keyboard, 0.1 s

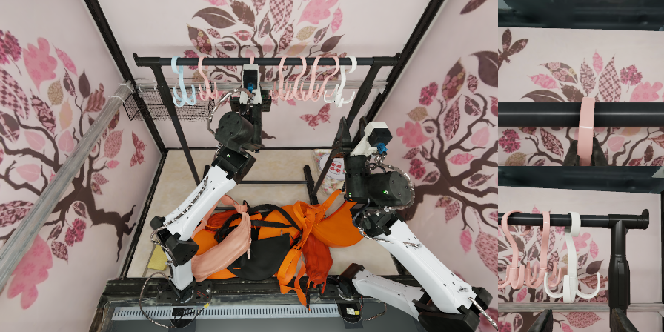R 265 329 411, 1 -48 88, 100 -1 -2, 43. L 5 256 514, 1 -51 86, 100 -1 -2, 10. Camera 906, 0 78 63, 100 0 0

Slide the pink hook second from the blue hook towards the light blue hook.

R> x1 L> a5 x5
